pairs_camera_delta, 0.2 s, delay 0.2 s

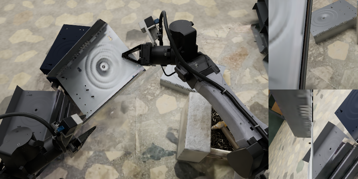R -26 -110 602, -95 -6 30, 30 -7 95, 3. L -143 103 572, 67 -45 59, 66 72 -21, 42. Camera 862, -8 -48 -87

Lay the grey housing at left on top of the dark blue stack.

R: position x=-4 y=+7 z=+28 rotation rx=-3.8 ry=+0.1 rz=-1.0 grip=-3 | L: position x=+0 y=+0 z=+0 rotation rx=-0.1 ry=+0.0 rz=+0.0 grip=-1
